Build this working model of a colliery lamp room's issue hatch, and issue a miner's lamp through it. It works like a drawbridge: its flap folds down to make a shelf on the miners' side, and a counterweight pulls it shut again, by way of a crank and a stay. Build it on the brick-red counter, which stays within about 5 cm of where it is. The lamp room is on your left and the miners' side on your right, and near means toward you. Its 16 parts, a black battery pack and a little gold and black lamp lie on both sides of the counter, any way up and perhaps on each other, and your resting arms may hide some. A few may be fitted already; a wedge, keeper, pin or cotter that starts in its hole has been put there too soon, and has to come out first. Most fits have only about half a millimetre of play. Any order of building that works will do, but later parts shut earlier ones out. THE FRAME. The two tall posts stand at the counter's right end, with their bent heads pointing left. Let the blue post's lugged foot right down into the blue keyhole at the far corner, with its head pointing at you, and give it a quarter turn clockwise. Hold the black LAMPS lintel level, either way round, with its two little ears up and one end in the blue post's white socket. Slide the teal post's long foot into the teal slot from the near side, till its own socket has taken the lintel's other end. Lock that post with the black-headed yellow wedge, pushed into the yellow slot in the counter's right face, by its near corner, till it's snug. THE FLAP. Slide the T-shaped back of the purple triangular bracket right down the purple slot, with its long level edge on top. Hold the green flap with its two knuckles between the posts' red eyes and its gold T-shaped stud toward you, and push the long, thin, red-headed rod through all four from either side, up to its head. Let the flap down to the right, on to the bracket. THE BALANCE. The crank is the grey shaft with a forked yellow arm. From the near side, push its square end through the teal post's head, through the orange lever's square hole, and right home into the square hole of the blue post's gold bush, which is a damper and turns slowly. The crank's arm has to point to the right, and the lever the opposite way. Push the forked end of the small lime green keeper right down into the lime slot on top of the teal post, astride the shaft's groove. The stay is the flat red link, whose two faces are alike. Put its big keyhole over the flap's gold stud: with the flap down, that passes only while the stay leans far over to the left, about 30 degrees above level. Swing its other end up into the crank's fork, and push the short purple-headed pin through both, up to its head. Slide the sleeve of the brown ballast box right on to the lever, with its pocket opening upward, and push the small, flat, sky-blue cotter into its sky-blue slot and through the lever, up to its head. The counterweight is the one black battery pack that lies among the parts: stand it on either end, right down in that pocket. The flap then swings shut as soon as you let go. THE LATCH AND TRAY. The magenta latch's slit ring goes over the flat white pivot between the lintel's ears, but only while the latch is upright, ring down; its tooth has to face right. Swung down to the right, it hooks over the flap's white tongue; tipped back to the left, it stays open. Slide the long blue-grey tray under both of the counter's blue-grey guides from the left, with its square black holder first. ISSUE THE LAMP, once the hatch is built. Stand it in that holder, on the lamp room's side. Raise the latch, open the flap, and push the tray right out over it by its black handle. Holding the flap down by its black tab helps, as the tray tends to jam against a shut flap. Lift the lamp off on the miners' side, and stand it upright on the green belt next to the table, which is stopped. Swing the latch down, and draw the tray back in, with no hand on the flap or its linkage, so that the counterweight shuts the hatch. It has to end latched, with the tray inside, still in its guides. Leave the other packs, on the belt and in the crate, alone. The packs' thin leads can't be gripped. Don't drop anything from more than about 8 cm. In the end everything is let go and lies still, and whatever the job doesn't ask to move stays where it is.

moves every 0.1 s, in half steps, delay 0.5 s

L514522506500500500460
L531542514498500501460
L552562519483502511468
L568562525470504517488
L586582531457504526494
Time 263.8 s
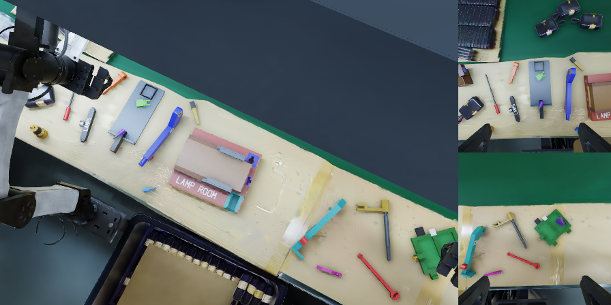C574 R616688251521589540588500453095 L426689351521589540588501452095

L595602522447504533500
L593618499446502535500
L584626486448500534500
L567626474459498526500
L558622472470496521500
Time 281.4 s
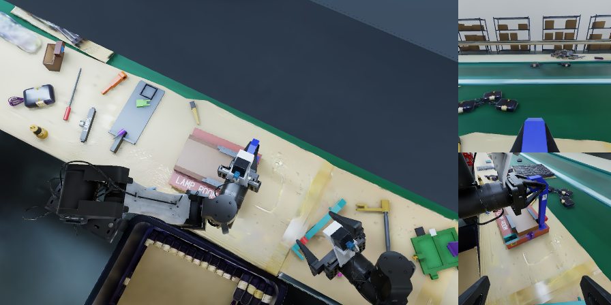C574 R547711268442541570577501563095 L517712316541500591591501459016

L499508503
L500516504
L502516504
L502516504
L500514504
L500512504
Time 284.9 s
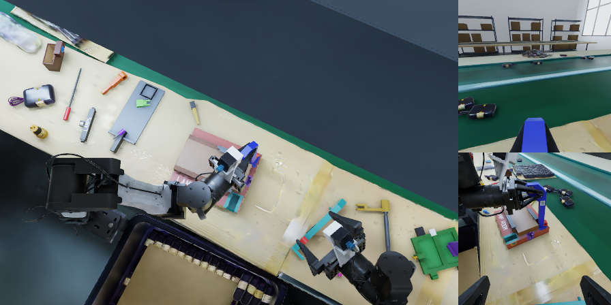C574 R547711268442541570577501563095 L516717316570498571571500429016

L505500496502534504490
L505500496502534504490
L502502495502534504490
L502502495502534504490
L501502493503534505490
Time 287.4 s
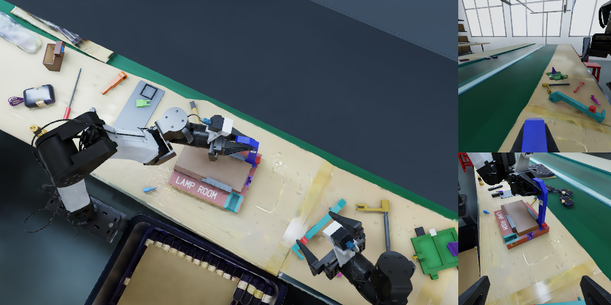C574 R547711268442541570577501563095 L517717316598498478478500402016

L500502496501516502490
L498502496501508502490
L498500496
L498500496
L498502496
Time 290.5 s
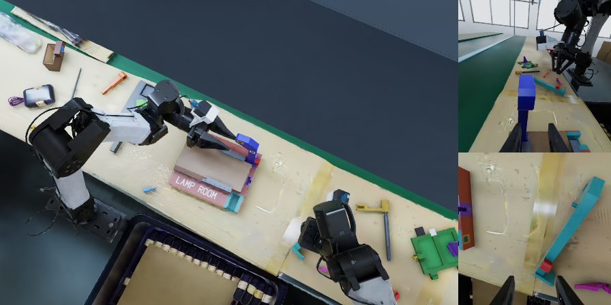C574 R551736269491596527588521458044 L502721318588504452453489412031

R505522482470528501500 L471450519521478492500
R505510482479518502500 L461448517522478496500
R503500483487510500500 L443446515522474500500
R503496488490506498500 L427448515524474504500
R504496489490504498500 L418458514522472509500
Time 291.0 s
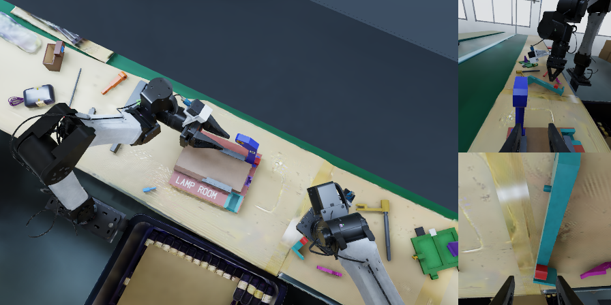C574 R554745269494600505573507432044 L498718318589506454455489411031

R504498489491504500500 L414470511520474515500
R504500489493502499500 L414486506518476518500
R504504489493502499500 L416492505519476520500
R502502495 L416492505520478519500
L415492504523480520500
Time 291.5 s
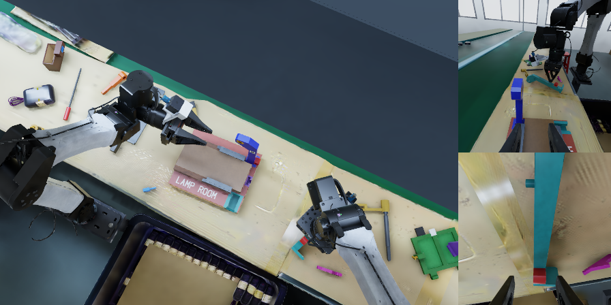C574 R554746268494600499568504427044 L486709319592511463464493407031

L413498500523482520500
L411504496524484522500
L412510489523486524500
L413512487524490526500
L424518486524494526500
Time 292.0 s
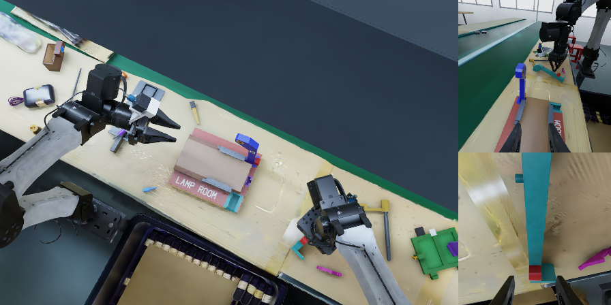C574 R554746267494600495567501426044 L468707321595522476477491403031

L433524486522496527500
L455526482520502523500
L474520484519506522500
L486516489518508518500
L489516496518506518500
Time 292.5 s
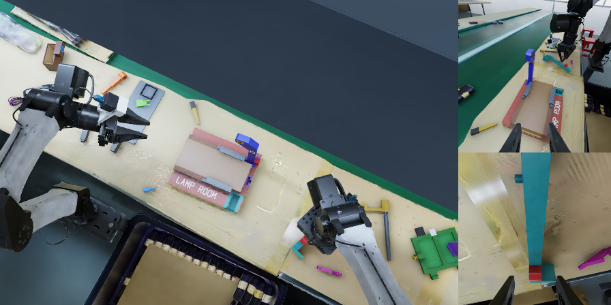C574 R554746267494600495567501426044 L452705322595529489491493401031

L491516500517504516500
L489516501517504516500
L492514502516504514500
L492510502514502511500
L495508503509500509500
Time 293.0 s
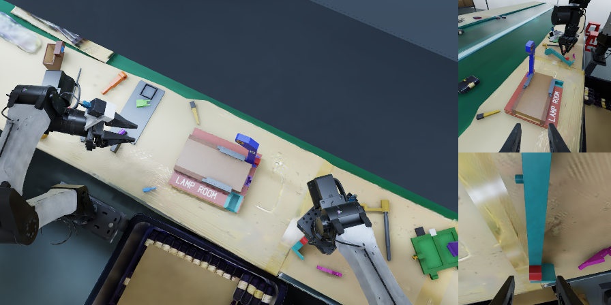C574 R554746267494600496567501426044 L447707320594532490492494401031

L496504502504500505500
L499504503
hold
hold
hold
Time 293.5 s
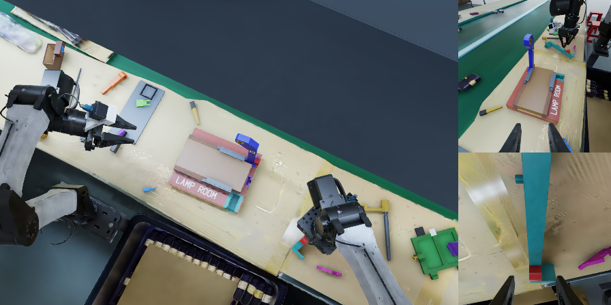C574 R554746267494600496567501426044 L446708320592539491490500401031

hold
R497510499
R496520497501498497500
R496532495
R498542492
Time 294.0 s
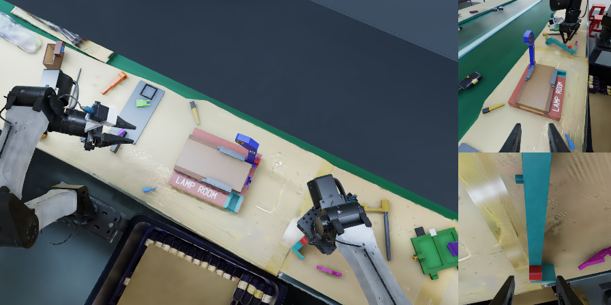C574 R554746267494600496567501426044 L446709320591540491490502401031

R501544488
R499542489
R499538489
R499536489
R499532489
R499528489
R499524489
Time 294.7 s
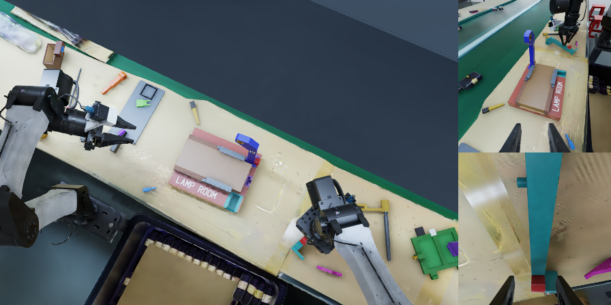C574 R554750268494600497567502425044 L446709320591540491490501401031

R500520487
R499518485495498498500
R501516484494498496500
R501516484494498496500
R501516484494498496500
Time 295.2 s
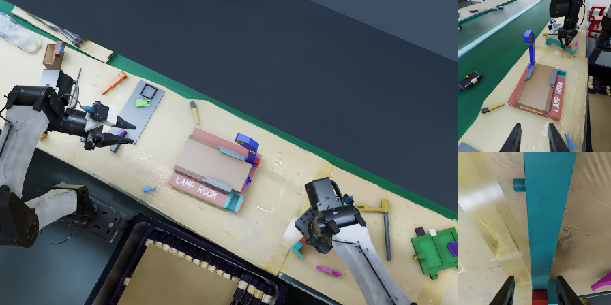C574 R554753268493600498566503425044 L446709320591540491490501401031

R499514485495498498500
R500508491
hold
hold
hold
R502500499499500498460
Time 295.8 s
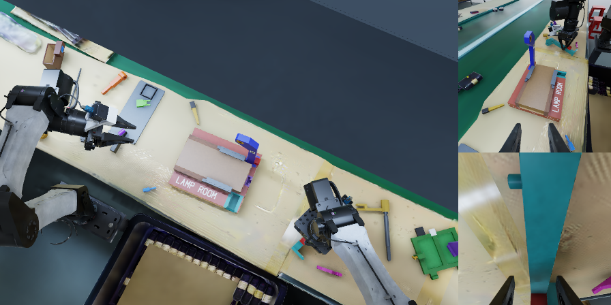C574 R554755267494600496567501426044 L446709320591539491490501401031

R502500499499500498460
R502500499499500498476
R502500499500500500485
R500500500500500500484
R502500499500500500484
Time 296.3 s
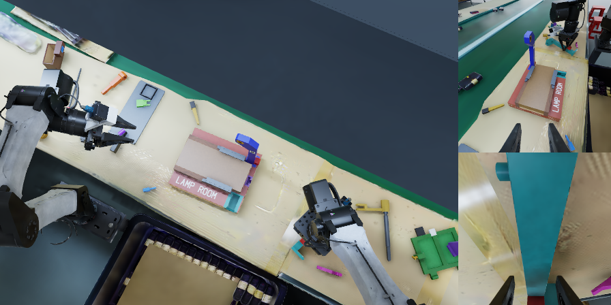C574 R554755266494600496567501426024 L446709320592539491490501401031

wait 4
R500476500
R500450500
R487434502509490505490
R475422508519482511490
R456418510531466518490
R442416513539454525490
R427422514545444529490
R418430515551436531490
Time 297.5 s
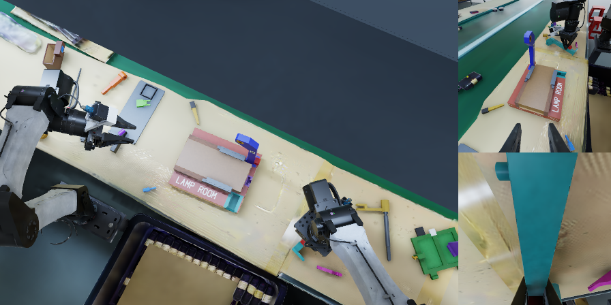C574 R554753266495600494567499426016 L446709320591539491490501401031

R415438517555432531490
R412440525561430533490
R409444529567430532490
R406446535571430532490
R402448537575428530490
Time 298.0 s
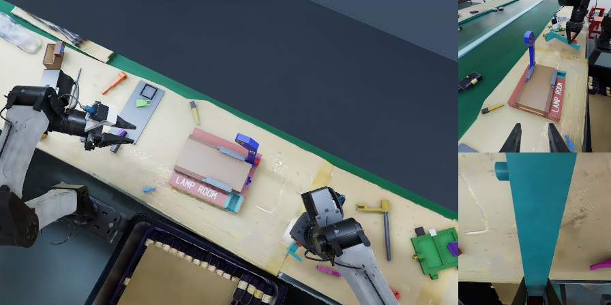C574 R545741265484598511583519447016 L446709320591539491490501401031

R399448540578428531490
R399448543582430531490
R399448543586430531490
R405446542584438530490
R409440542581442529490
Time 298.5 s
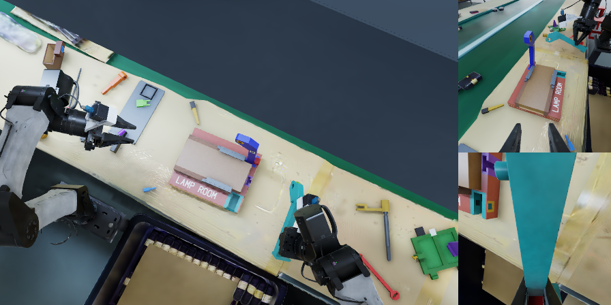C574 R532739265463589527591540492016 L446709320591539491490501401031

R420438541572452529490
R429442537564460527490
R437448531553466523490
R442450526550470520490
R445450525546472522490
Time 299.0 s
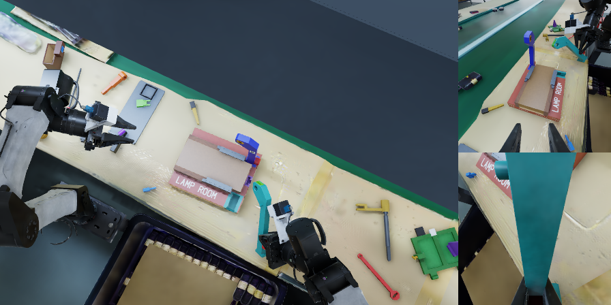C574 R520742266443574537581543539016 L446709320591539491490501401031

R451452522544474521490
R453454518543474519490
R453454518543474519490
R454454516541476520490
R456454515538476519490
